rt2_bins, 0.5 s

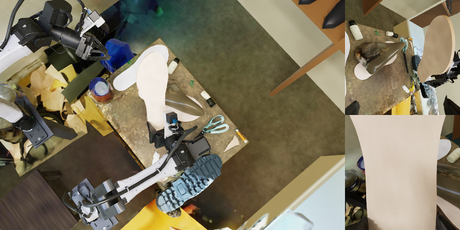R 424 -145 185, 14 90 -42, 89 -30 -34, 72. L 423 135 290, 51 -72 -46, -16 -61 78, 92. Camera 363 -300 1165, 12 14 -98, 77 -63 0

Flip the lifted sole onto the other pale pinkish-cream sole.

0 141 136 155 164 185 104 168 158 96 126 73 125 124 0
